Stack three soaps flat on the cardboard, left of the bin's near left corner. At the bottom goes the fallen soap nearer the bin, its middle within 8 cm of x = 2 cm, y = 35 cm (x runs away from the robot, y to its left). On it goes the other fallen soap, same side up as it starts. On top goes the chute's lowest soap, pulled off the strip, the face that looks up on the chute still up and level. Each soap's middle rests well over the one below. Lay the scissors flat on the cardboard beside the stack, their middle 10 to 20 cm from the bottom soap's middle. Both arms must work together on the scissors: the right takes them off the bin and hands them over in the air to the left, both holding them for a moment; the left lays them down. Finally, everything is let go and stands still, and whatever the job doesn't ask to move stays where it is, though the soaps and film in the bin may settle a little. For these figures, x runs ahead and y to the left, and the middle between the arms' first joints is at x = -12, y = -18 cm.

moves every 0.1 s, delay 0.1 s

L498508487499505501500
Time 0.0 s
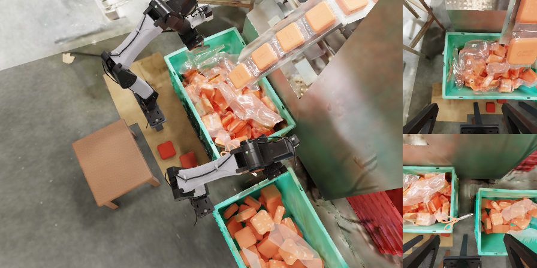C573 R562751306543588522548499412092 L495751425543587523547500412092

L496515474498510502500
L495519465497514502500
L494515461498516500500
L494514459498517499500
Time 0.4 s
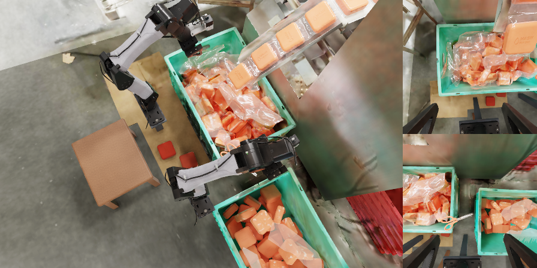C573 R562751306543588522548499412092 L493757418540590516539499408092

L495517457498518499500
L498511469498514499500
L499510469498514499500
L499512467497515499500
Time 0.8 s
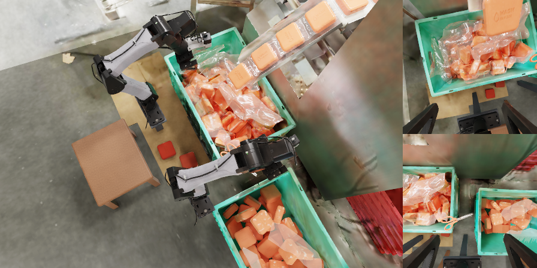C573 R562751306543588522548499412092 L491763407539592508524499403092

L497517461497516500500
L496517459497516500500
L496517460497516499500
L497513469497512499500
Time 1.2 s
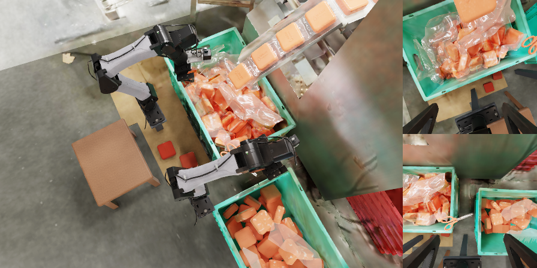C573 R562751306543588522548499412092 L490769395536593499506497400092

L497514469497511499500
L498515466497511500500
L496518460496513501500
L497512473497508500500
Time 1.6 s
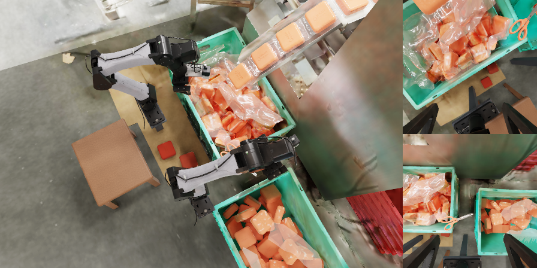C573 R562751306543588522548499412092 L488776384532594492489495401092

L497512475498507500500
L497514472498508500500
L495520464498512502500
L497514475498507501500
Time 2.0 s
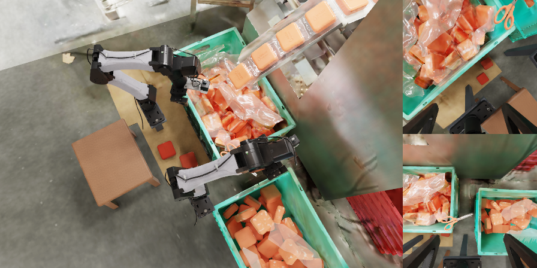C573 R562751306543588522548499412092 L486781373527595485475492403092

L498515477499506500500
L499518474499508501500
L496524467499512502500
L498517476499507501500
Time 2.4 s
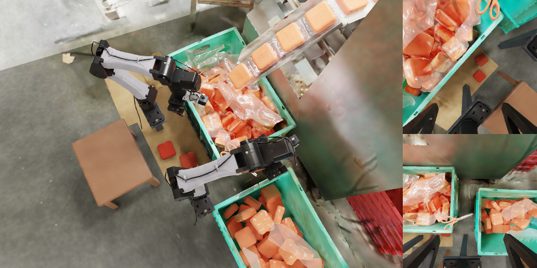C573 R562751306543588522548499412092 L484787364522596481463490408092

L499520478500507502500
L499524476500508502500
L496530472501511503500
L495534473502512503500
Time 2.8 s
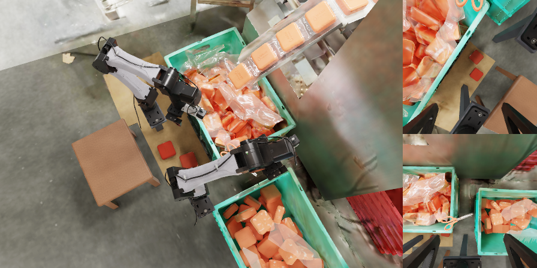C573 R562751306543588522548499412092 L482795356515597479451489413092

L497534475501511502500
L498535476501511501500
L497537479502511501500
L497538480502512500500
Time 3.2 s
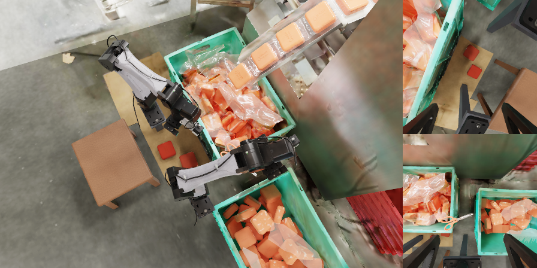C573 R562751306543588522548499412092 L479806348507598480439488421092

L498535483502511500500
L498536486502511499500
L498538488503511499500
L498534491503510498500
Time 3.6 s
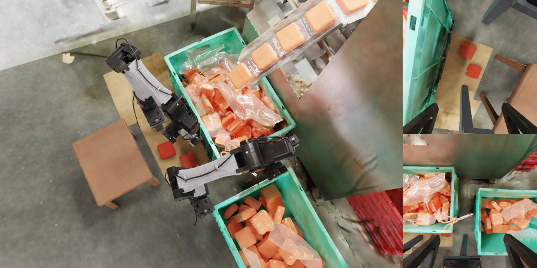C573 R562751306543588522548499412092 L476819343501598483431488429092

L498535494503510498500
L498537496503510497500
L496543498504511498500
L497534499503509498500
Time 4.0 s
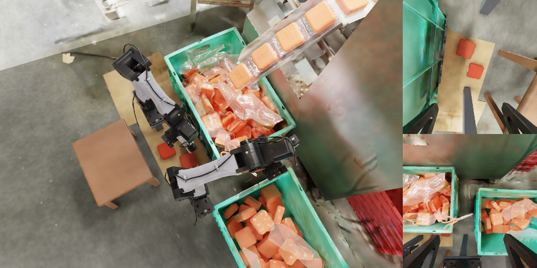C573 R562751306543588522548499412092 L474831342499599487424490436092

L499533498502509497500
L500535498502510496500
L496542500504511497500
L494544502505511497500
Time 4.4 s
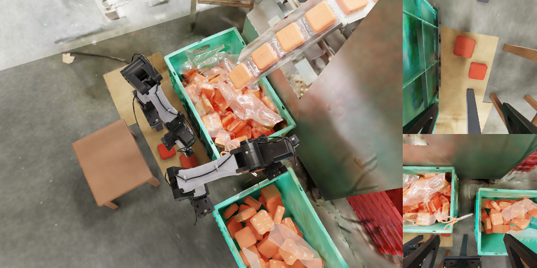C573 R562751306543588522548499412092 L471843342497600491419492442092

L496542500504511496500
L498542499503511495500
L499543499503511495500
L500539499502511495500
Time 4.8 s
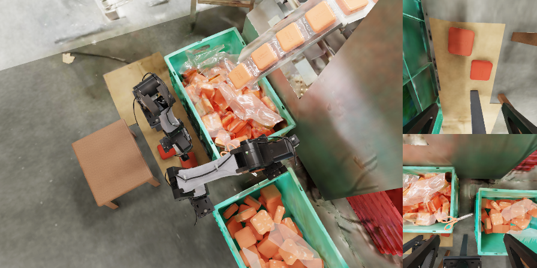C573 R562751306543588522548499412092 L468857342497600497413496451092

L502539497502511493500
L504540494502511492500
L505538493502510492500
L514536485499508490500
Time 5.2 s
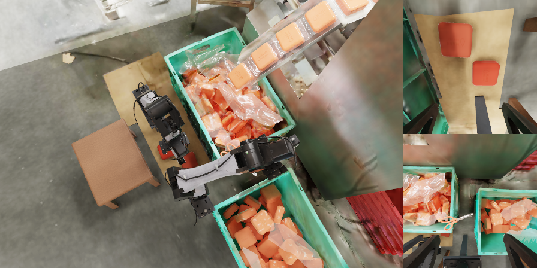C573 R562751306543588522548499412092 L466871344499600502408500461092

L522534478497507487500
L523533477497507486500
L518524483498506488500
L517517486498504489500
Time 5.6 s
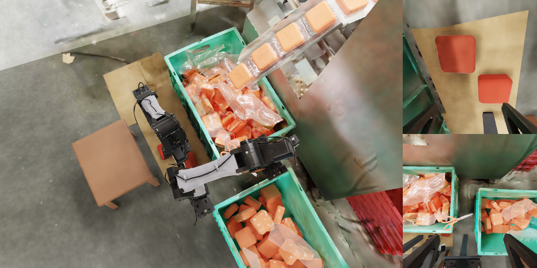C573 R562751306543588522548499412092 L470882338508600500406508468092

L517513488498502490500
L517513488499502491500
L515511490499502492500
L512509494500502493500
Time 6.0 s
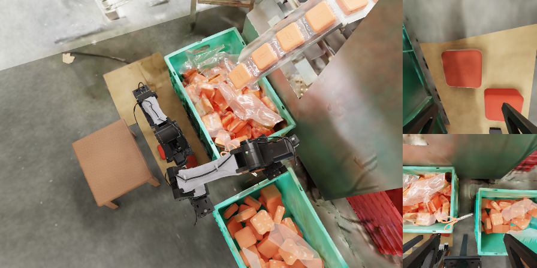C573 R562751306543588522548499412092 L474886334517599497406515470092

L510508497501501494500
L508508498501501494500
L507508497501501495500
L507508497501501495500
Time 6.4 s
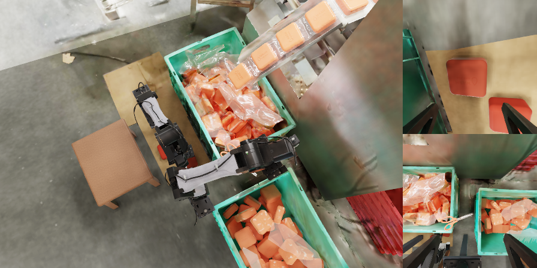C573 R562751306543588522548499412092 L477888331521598495407519470092

L507508498501501495500
L506506500502501496500
L503504502502501497500
L502503503
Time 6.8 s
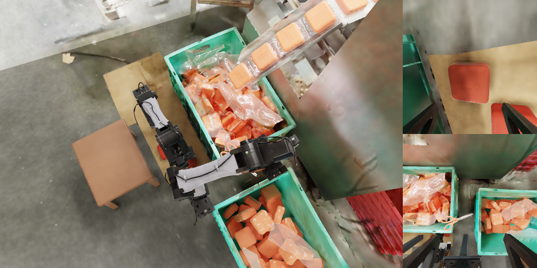C573 R562751306543588522548499412092 L478889330524597494407521470092

L501503503
L501503504
L501503504
L501503504
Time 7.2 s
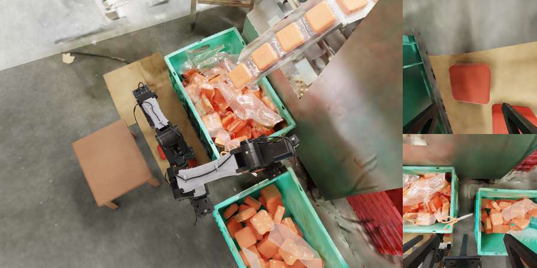C573 R562751306543588522548499412092 L478890330525597494407522470092

L501502502
hold
hold
hold
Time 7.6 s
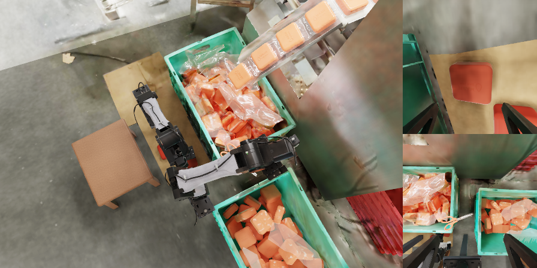C573 R562751306543588522548499412092 L479890331526596495407524471092

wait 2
L500511501500497501500
L501521502500495501500
L501529502500495500500
L501528502499495500500
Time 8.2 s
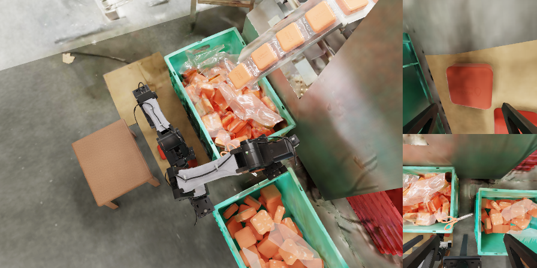C573 R562751306543588522548499412092 L479895331526597496407523471092

L502517499499496499500
L506508498498497500500
L509503498497497500500
L511505500496497503500
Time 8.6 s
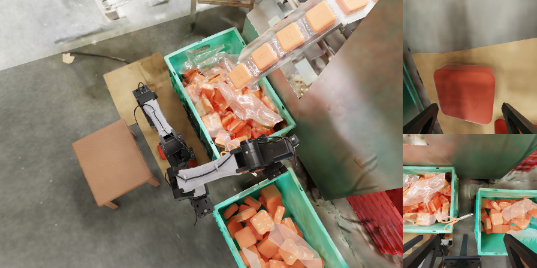C573 R562751306543588522548499412092 L479901331525597497408524470092

L511507503496498506500
L507509503496499511500
L502510500495500513500
L501509500495501512500
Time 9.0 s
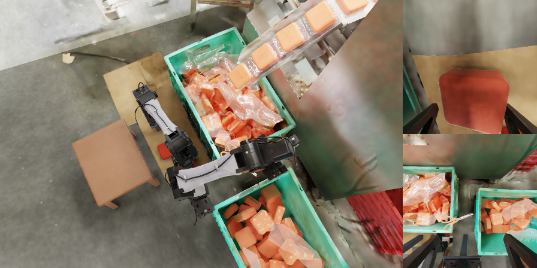C573 R562751306543588522548499412092 L482903332521598495408518467092

L499509501496500512500
L498509501496500512500
L497510500497500512500
L496508501497500512500
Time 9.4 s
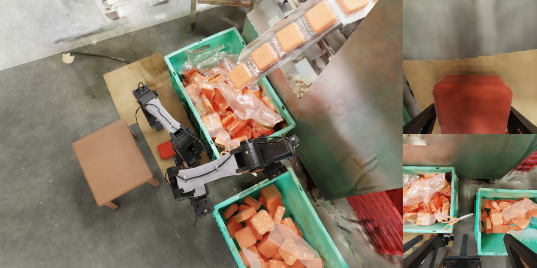C573 R562751306543588522548499412092 L483906331512599490406508466092

L495505502498500509500
L495502503499500507500
L495501503500500505500
L495501503500500505500
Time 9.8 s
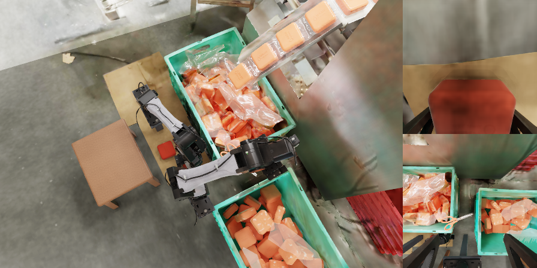C573 R562751306543588522548499412092 L484907331508599488406504467092

L495501503500499505500
L495501503500499504500
L495500503500499503500
L496500503
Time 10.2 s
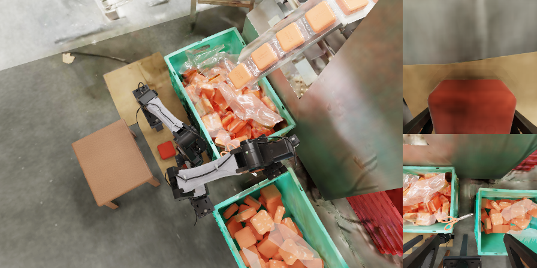C573 R562751306543588522548499412092 L484907331506599488406501466092

L496500502
L496500502
L497500501
L498500501
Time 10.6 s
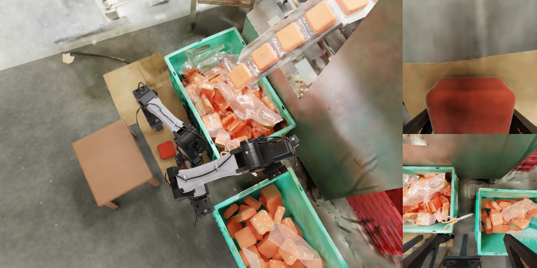C573 R562751306543588522548499412092 L483907331505599488406500466092

hold
L499500500500500500460
L499500500500500500460
L500500500500500500460
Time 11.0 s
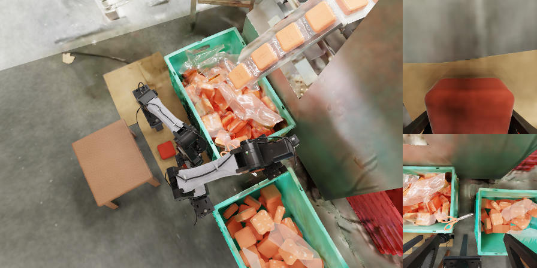C573 R562751306543588522548499412092 L483907331504599488406500466087

L500500499500500500460
L500500499500500500460
L496483499
L492466499
L482448507501501502490
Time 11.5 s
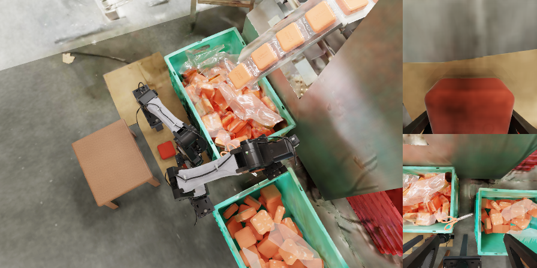C573 R562751306543588522548499412092 L482907332503599489406499466087

L479436507500502503490
L476435509499502506490
L471440514500502510490
L470438518501498511490
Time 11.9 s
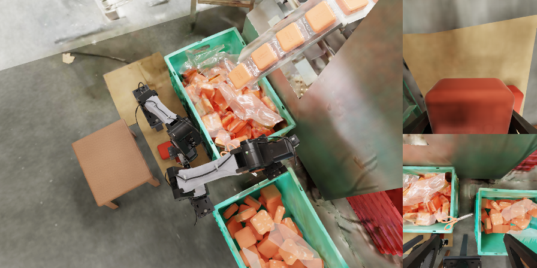C573 R562751306543588522548499412092 L473889339497600492406495468087

L471434519501495512490
L482426512498488509490
L494423504496482506490
L502422501495477503490
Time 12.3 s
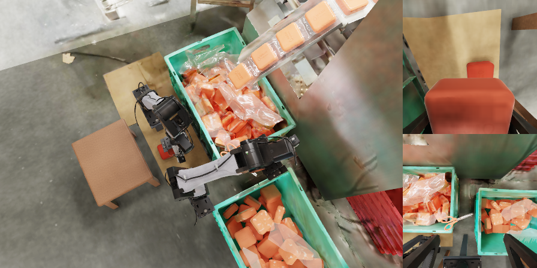C573 R562751306543588522548499412092 L465868344489599491408486463087

L502423502496475503490
L500424504496474504490
L497426508498473505490
L500427513499472505490
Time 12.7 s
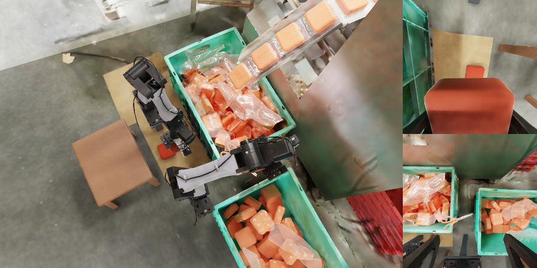C573 R562751306543588522548499412092 L469844342495598481418485444087

L507425513499471503490
L513428522499470501490
L515433530501471500490
L516442544503471500490
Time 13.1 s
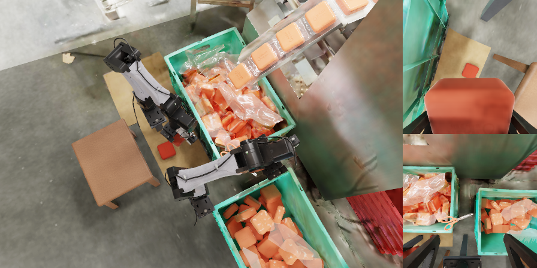C573 R562751306543588522548499412092 L473822347501597477438483423087

L517448552505473499490
L515458553506477498490
L512466549507483497490
L511471545507487496490
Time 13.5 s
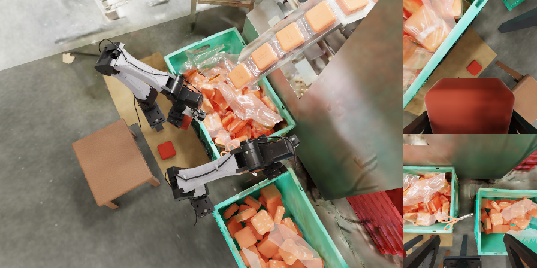C573 R562751306543588522548499412092 L478810362504598481467484407087

L510475533506492495490
L509475534506492494490
L508476538506491494490
L508476543507488495490
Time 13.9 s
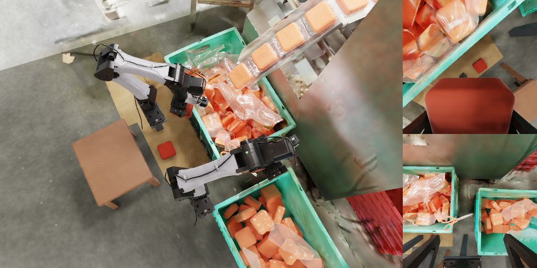C573 R562751306543588522548499412092 L479806373504599486481487403087

L504477545507489495490
L500478545508489496490
L497480547508488497490
L498483534508494497490
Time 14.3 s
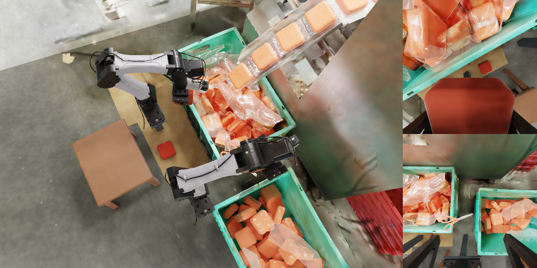C573 R562751306543588522548499412092 L479802386506599490500490401087

L495485534508494497490
L491487537508492498490
L488487546508488499490
L492486537508492498490
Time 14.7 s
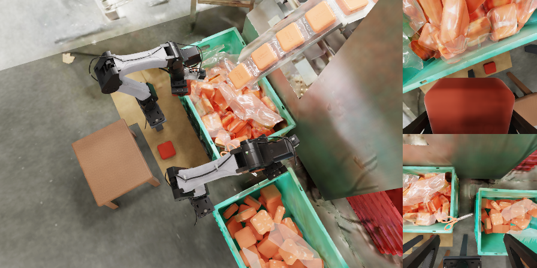C573 R562751306543588522548499412092 L476801396506600493513493401087

L490488537508494499490
L486489538508493499490
L481491545508489499490
L486490538509492499490
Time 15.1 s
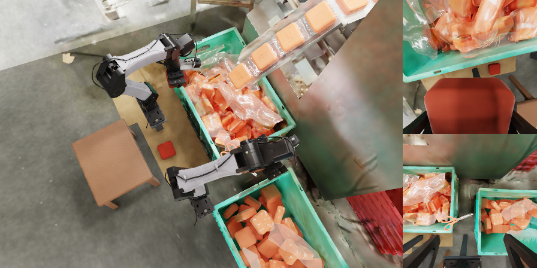C573 R562751306543588522548499412092 L471801407505600496527494404087

L486491538510493499490
L485492542511492499490
L480494549512489499490
L486493544512492498490
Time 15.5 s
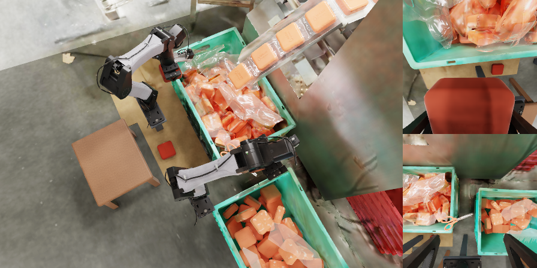C573 R562751306543588522548499412092 L463803415503600496540495409087

L485495544513493498490
L482496545514492499490
L476499548514489499490
L481498542513492500490
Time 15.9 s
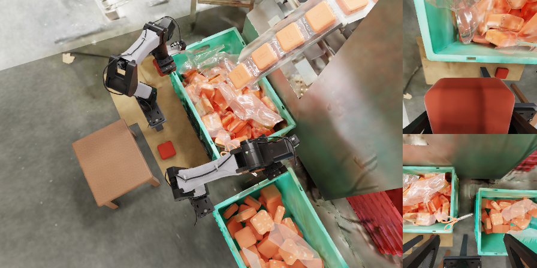C573 R562751306543588522548499412092 L456805424503600499553498415087

L478501541513492501490
L475503540513491501490
L469506543514489501490
L474505537513491502490
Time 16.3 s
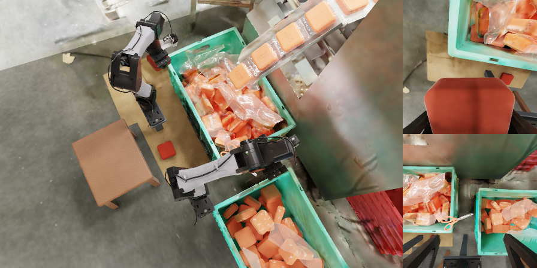C573 R562751306543588522548499412092 L448808432503600504564501423087

L473507535512492503490
L470508536512491503490
L464510539513488503490
L470507535512490503490
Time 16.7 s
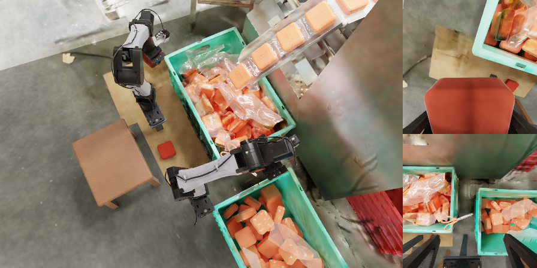C573 R562751306543588522548499412092 L440812439502600507573504432087

L471508536513491504490
L470509538513490504490
L464513540513487504490
L469509536512489505490
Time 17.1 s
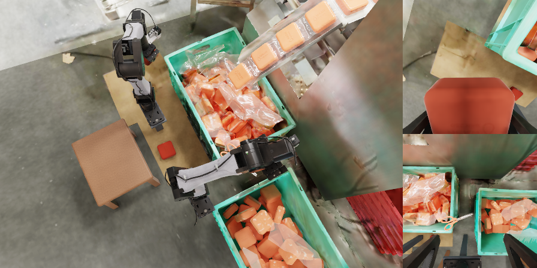C573 R562751306543588522548499412092 L432818445501599511581506442087

L472511536512488505490
L473514538513486505490
L469520540512483505490
L473514535512485505490
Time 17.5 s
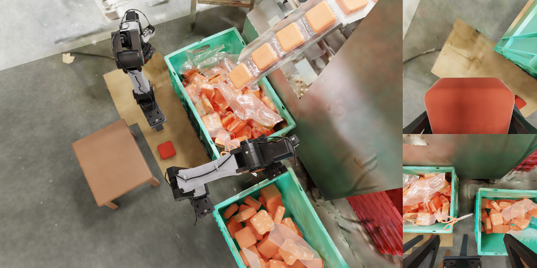C573 R562751306543588522548499412092 L425826451499599513587507451087

L477517534511485505490
L480520535512485505490
L479528535511483504490
L480521531510485504490
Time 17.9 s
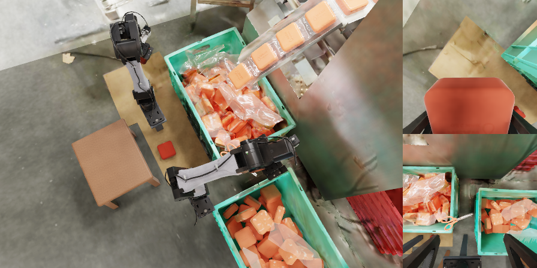C573 R562751306543588522548499412092 L422836455498599513593507463087

L484521530510485504490
L489523530510486504490
L492530531510485504490
L492522529510488504490
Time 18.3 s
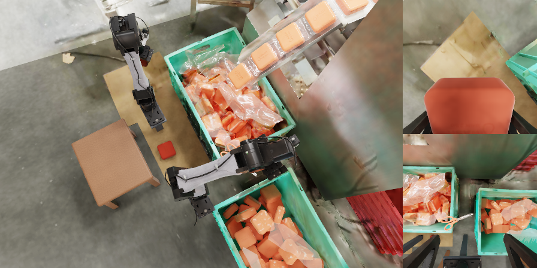C573 R562751306543588522548499412092 L420848457498599511597505475087

L495521530510489504490
L499522531511489503490
L502529531510489503490
L501522530509490503490
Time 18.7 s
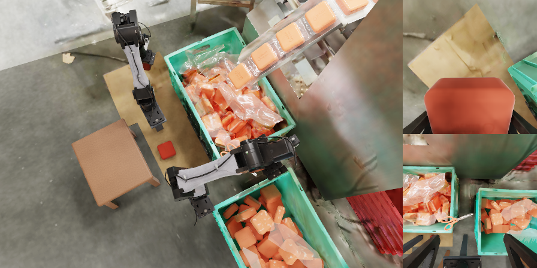C573 R562751306543588522548499412092 L422860457498600509599503485087

L500521533510490503490
L500521537512489502490
L502528537512489502490
L502523532510491502490
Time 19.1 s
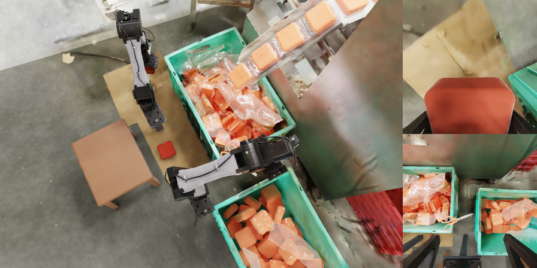C573 R562751306543588522548499412092 L425871458499600508600502494087

L503524530510491501490
L503525532510490501490
L504532533510489500490
L504525530510491500490
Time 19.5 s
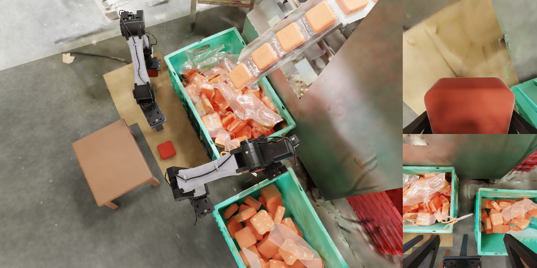C573 R562751306543588522548499412092 L427883459499600507600501502087

L503525528510493501490
L501525528510495501490
L500528530510496501490
L500525527509497501490
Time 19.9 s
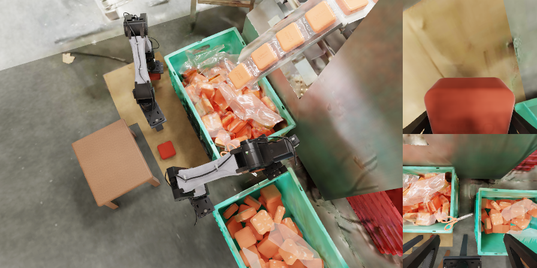C573 R562751306543588522548499412092 L428895459500600507600500508087

L500515526509498501490
L500510526509499501490
L499507526509499502490
L499508525509499502490
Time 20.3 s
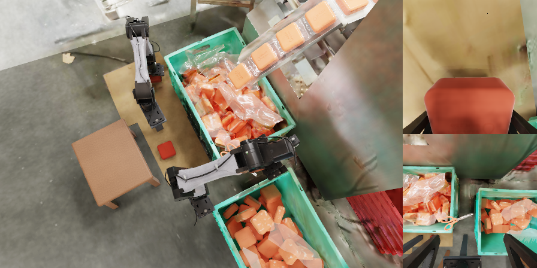C573 R562751306543588522548499412092 L428902460500600508599500510087

L499507523508500502490
L499504522508500502490
L499501520507500501490
L499500519506500501490
